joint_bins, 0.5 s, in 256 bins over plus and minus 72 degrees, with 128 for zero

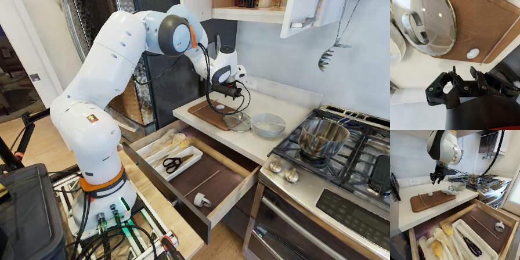R joints 6 43 5 -92 15 161 -18, 787 150 114, 40 21 -89, -26 96 10, 50. Camera -47 -510 627, 52 62 -58, 75 -66 -3

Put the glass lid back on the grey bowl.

82 130 159 118 143 127 80 146
